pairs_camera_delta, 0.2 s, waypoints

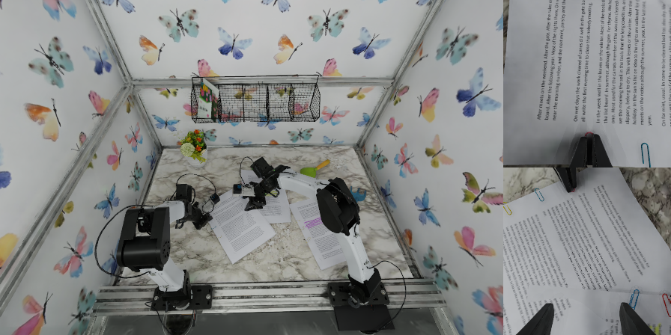R -23 154 925, -59 57 57, -14 -77 63, 61. L -186 222 926, 40 33 85, 60 61 -52, 7. Camera 873, 0 -63 -77

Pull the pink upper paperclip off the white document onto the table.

R: position x=-25 y=+1 z=+5 rotation rx=-0.9 ry=+0.9 rz=-0.4 grip=-1 | L: position x=-28 y=-9 z=+2 rotation rx=-0.1 ry=+0.0 rz=+0.9 grip=-7
